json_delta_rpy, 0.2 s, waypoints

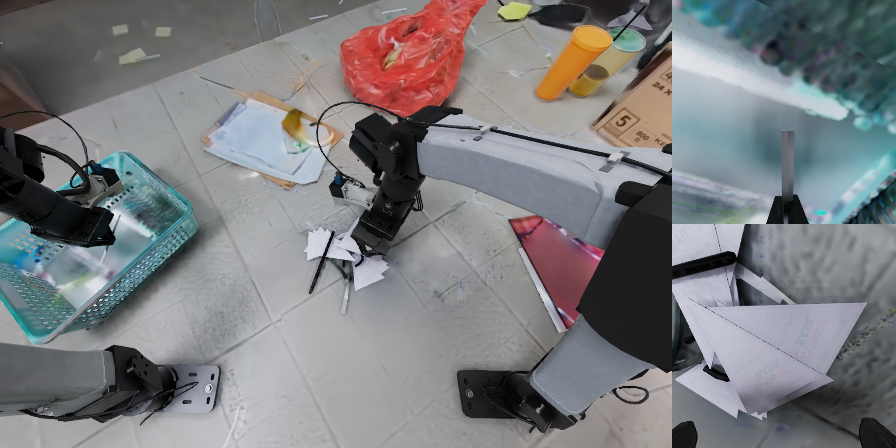R 273 -73 56, -14 11 -98, 85 -49 -18, 92. L 253 457 57, 2 2 -100, -14 -99 -2, 5. Camera 58 7 558, 43 0 -90, 2 -100 0

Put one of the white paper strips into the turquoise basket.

{"right": {"position": {"x": -0.1, "y": 0.0, "z": 0.0}, "rotation": {"roll": 0.0, "pitch": -0.1, "yaw": 0.0}}, "left": {"position": {"x": -9.3, "y": -2.3, "z": -18.9}, "rotation": {"roll": -1.5, "pitch": 1.6, "yaw": -0.4}, "grip": 0.28}}
